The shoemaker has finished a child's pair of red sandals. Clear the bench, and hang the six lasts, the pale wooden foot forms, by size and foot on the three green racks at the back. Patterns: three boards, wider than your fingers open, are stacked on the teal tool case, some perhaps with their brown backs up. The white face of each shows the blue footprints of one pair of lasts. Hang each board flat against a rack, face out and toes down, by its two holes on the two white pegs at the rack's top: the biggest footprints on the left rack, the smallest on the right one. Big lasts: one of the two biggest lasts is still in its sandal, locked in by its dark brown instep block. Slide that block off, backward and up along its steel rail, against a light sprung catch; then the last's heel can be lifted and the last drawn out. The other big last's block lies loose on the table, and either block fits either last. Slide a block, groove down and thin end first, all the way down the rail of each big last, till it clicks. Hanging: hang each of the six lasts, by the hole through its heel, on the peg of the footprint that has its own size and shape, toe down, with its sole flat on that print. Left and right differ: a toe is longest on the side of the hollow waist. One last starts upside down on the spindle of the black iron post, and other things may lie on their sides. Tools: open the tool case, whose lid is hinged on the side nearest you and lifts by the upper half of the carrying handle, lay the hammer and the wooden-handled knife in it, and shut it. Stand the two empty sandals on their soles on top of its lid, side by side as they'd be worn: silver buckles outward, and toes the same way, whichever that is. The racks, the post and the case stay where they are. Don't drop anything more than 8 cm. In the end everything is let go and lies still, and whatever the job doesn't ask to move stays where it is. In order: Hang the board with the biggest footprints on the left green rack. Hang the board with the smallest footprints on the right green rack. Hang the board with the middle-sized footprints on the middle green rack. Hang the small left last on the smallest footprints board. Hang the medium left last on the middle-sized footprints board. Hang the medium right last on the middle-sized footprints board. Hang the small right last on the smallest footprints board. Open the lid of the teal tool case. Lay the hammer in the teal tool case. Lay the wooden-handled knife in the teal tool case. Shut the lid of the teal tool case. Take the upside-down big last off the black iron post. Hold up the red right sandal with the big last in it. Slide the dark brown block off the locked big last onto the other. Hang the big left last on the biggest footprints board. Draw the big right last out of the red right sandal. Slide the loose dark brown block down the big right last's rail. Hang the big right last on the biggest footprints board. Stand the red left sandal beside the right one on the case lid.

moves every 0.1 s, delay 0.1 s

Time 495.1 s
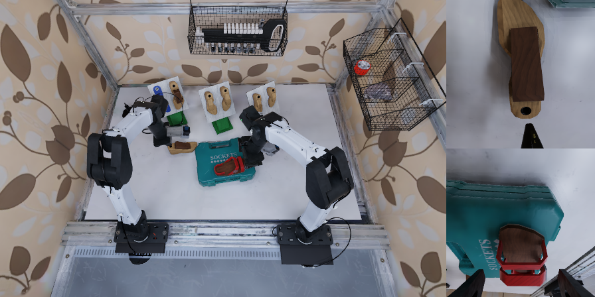C563 R513711345470595494523501403074 L434722368507600501515500401000

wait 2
L500501500500498500500
hold
L500493500
L500486500500497500500
L501484499499492498500
L502486497498488497500
L501489495497481496500
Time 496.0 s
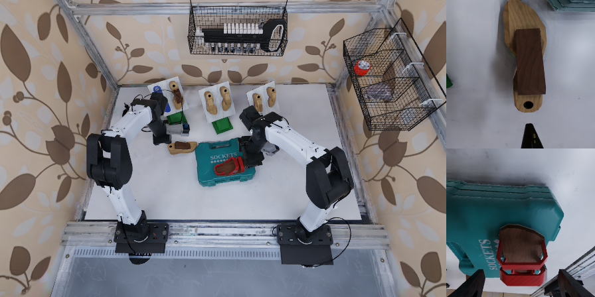C563 R513711345470595494523501403074 L434718369507600501520500402000

L501488495497477496500
L501487496497474495500
L501486496497472495500
L501486496496471495540
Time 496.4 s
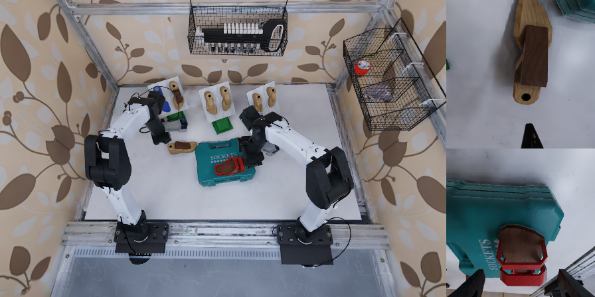C563 R513711345470595494523501403074 L433716369509600500540497409000

L501487496496471495540
L502488497496470495540
L502489496495470494523
L503489497495470494515
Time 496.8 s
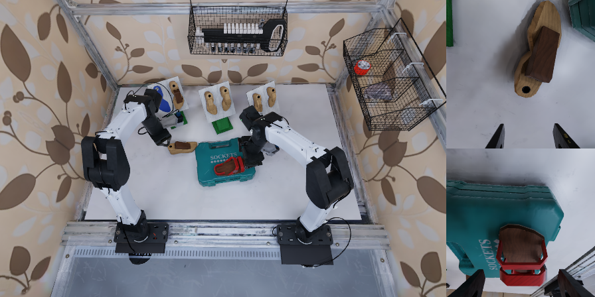C563 R513711345470595494523501403074 L432713368511599499563492423058

L503488497495469494500
L503489497495469494500
L504489497495470495500
L504489497495470495500
